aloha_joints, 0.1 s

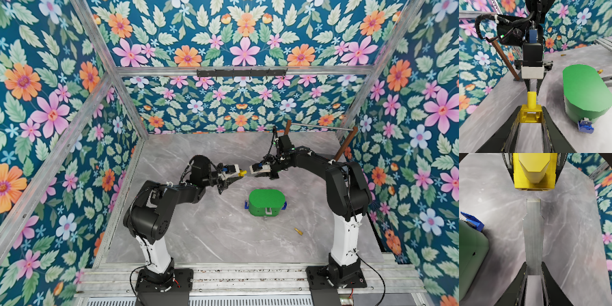R joints 18 117 84 -33 -41 -83, 403 -55 91, 7 71 -70, 92 22 32, 19. L joints -21 104 47 39 50 33, 362 25 154, 28 -94 -20, -92 -21 -32, 28. Camera -114 71 888, 63 0 -78, -2 -100 -1
[-0.363, 1.811, 0.818, 0.682, 0.877, 0.584, 0.30, 0.320, 2.041, 1.468, -0.571, -0.719, -1.457, 0.21]

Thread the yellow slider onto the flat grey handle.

[-0.365, 1.825, 0.819, 0.718, 0.899, 0.560, 0.00, 0.320, 2.041, 1.468, -0.571, -0.719, -1.457, 0.00]
